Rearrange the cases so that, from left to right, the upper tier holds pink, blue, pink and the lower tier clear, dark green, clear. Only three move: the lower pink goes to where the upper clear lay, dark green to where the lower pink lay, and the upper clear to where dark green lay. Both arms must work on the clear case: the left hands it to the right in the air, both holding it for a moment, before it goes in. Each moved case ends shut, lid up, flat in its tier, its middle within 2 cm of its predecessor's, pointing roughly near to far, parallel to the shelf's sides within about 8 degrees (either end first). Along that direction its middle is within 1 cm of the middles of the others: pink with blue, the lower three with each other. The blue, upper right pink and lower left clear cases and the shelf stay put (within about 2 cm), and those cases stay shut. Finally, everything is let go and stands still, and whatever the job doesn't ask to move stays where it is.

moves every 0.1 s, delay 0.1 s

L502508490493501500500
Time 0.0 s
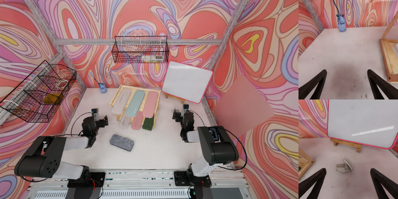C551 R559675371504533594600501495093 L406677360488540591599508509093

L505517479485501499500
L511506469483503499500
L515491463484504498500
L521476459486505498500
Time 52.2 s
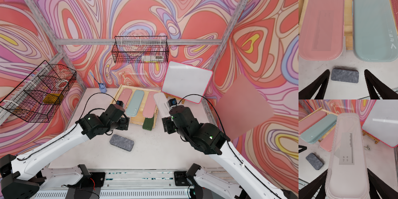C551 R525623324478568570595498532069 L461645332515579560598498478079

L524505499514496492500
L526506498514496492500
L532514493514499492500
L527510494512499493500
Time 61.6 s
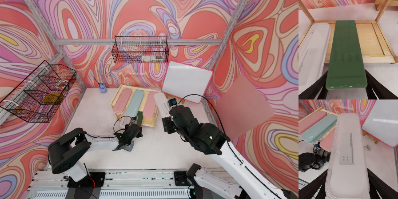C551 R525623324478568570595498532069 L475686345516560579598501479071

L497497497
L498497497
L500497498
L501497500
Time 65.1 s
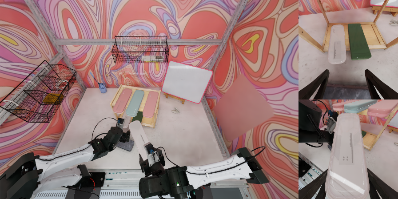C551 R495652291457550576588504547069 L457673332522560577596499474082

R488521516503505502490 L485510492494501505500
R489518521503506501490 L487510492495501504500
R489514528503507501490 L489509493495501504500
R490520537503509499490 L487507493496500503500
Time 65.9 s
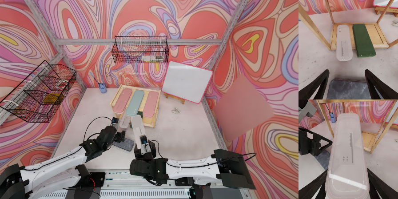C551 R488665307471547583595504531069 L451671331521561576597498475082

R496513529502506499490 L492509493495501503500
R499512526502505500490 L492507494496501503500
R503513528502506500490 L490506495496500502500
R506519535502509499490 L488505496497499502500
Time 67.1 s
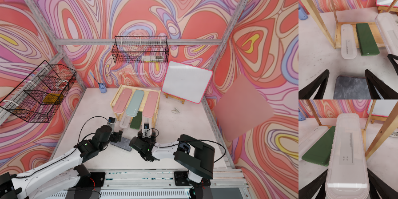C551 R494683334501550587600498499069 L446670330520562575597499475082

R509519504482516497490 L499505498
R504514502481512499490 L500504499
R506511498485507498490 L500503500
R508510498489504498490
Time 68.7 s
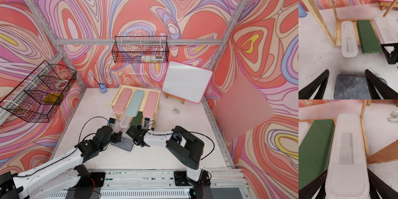C551 R493687341513567573598502481069 L445672330519564574597500476082

R507509497498500495490
R507507498498500496490
R506505498499500496490
R506503498499500497490
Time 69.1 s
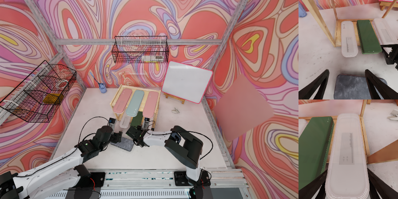C551 R494688341514567573598501481069 L445672330519564574597500476082

R505503498
R504502498
R502500500
hold
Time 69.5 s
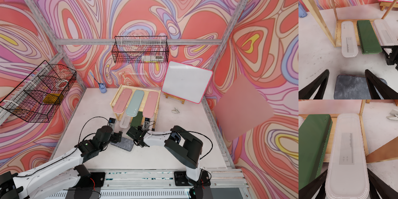C551 R495689340515568572598498481069 L445671330519564574597500476082

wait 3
R500501501
R500504502501502500490
R499504501501502500516
R499502501501501500516
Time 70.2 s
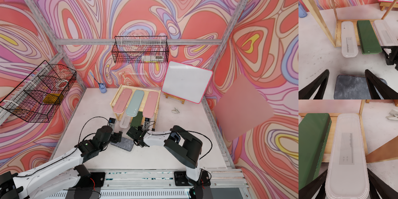C551 R496690340516567572598497481069 L445671330519564574597500476082

R498502500500501501515
R497499501
R497498501
R497498501
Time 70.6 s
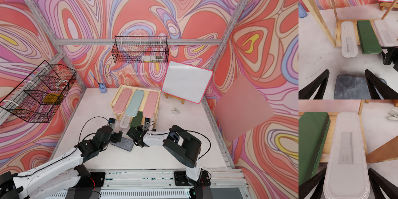C551 R496691340517567572598496480084 L445671330519564574597500476082

R500497492501502501500
R502496483500504500500
R499493475
R495490470501501500500
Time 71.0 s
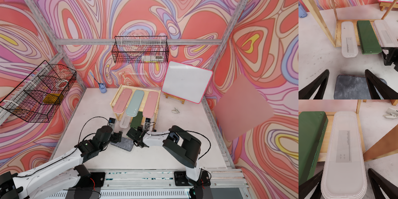C551 R497691338519567571597496478084 L445671330519564574597500476082

R494488478
R494486483502500502500
R495483486502501503500
R495483490502500503500
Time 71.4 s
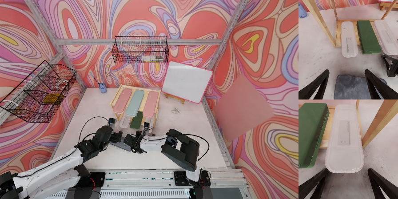C551 R495691331520568571597494478084 L445671330519564574597500476082

R493481489502500504500
R494481491502500504500
R494482492502500503500
R494482492503500503500
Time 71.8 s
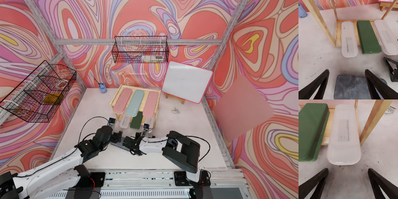C551 R495690327520568571597494478084 L445671330519564574597500476082

R493483493503499503500
R492483493503499504500
R492482493502499504500
R493482495502499504500
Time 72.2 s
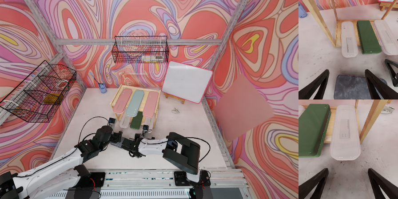C551 R494689325519567571598494479084 L445671330519564574597500476082

R494483497502499503500
R495485498502499503500
R495487499502500503500
R495487499502499503500
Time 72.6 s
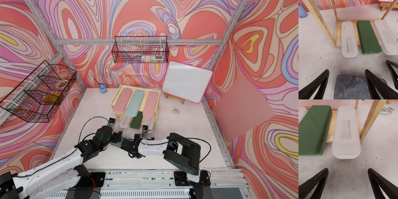C551 R493688325519567571598495479084 L445671330519564574597500476082

R495487499502499503500
R496488499502499503500
R498492500
R499497500
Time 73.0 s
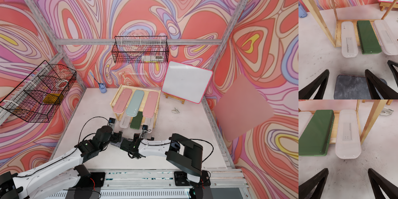C551 R492685324517567572598498479084 L445671330519564574597500476082

hold
hold
hold
hold
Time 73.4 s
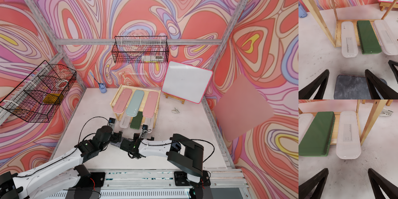C551 R492684324516567573598498479084 L445671330519564574597500476082

hold
hold
hold
hold
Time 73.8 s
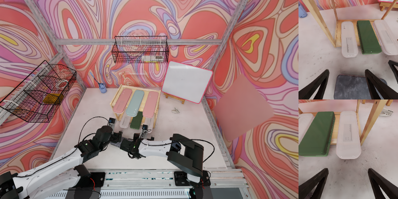C551 R492684324516567573598498479084 L445671330519564574597500476082

hold
hold
hold
hold
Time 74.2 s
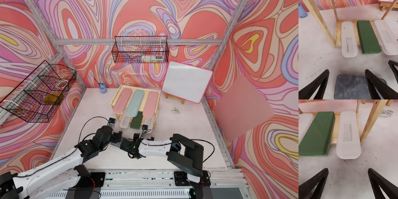C551 R492684324516567573598498479084 L445671330519564574597500476082

done
